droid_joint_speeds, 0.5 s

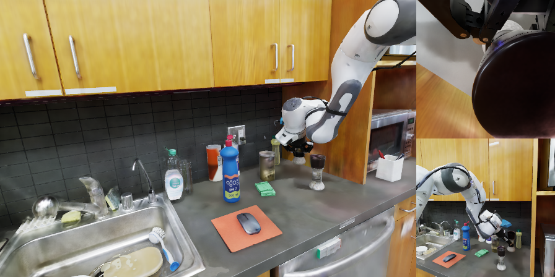R joints -9 30 -5 -108 -67 155 -81, 694 -211 120, 36 -52 -78, 81 59 -2, 39. Camera -21 575 441, 90 -38 -21, -40 -91 -8

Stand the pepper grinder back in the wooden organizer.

[0.00, 0.20, -0.06, 0.15, -0.06, 0.09, 0.05, 1.00]
